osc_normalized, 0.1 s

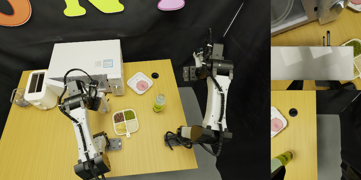R 271 -279 316, 48 -2 -88, -2 -100 1, 94. L 200 246 216, 42 -15 -89, -33 -94 0, 40. Camera -136 39 954, 47 -2 -88, -7 -100 -2

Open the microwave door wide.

[0.000, 0.000, 0.000, 0.000, 0.000, 0.000, -1.00, 0.021, 0.015, 0.104, 0.035, -0.012, 0.011, 0.16]
